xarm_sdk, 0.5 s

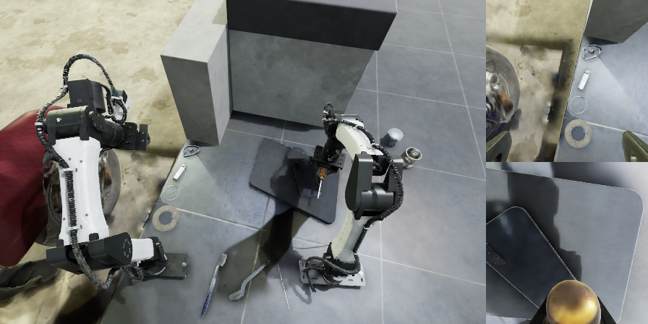R 336 -273 87, -6 1 -100, -31 -95 1, 32. L 272 327 327, 50 1 -86, 0 -100 0, 94. Camera -144 -11 906, 52 3 -85, 5 -100 -1
right.set_servo_cartesian([335.8, -273.4, 87.0, 179.2, 3.2, -18.3])
right.set_gripper_position(291)
left.set_servo_cartesian([272.4, 327.2, 327.2, -179.7, -30.3, 0.1])
left.set_gripper_position(850)

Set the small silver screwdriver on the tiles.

right.set_servo_cartesian([309.3, -342.6, 104.0, 179.9, 0.1, -17.5])
right.set_gripper_position(139)
left.set_servo_cartesian([272.3, 327.2, 327.3, -179.7, -30.3, 0.1])
